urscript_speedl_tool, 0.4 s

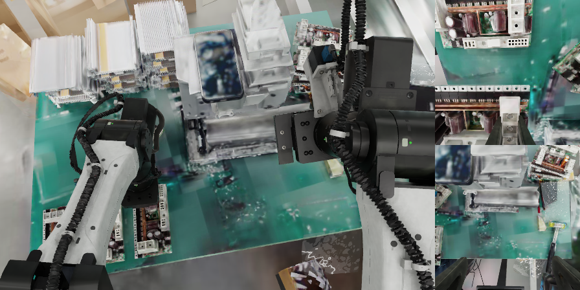R 143 484 240, -10 87 49, 99 1 17, 94. L -152 705 204, -6 100 -5, -14 4 99, 15. Camera 802, 0 91 41, 100 0 0

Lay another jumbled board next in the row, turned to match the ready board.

speedl(in_tool([0.000, 0.000, 0.000, 0.00, 0.00, 0.00]), a=5) # right
rq_move(0) # right
speedl(in_tool([-0.005, 0.001, 0.028, 0.00, 0.00, 0.01]), a=5) # left
rq_move(255) # left
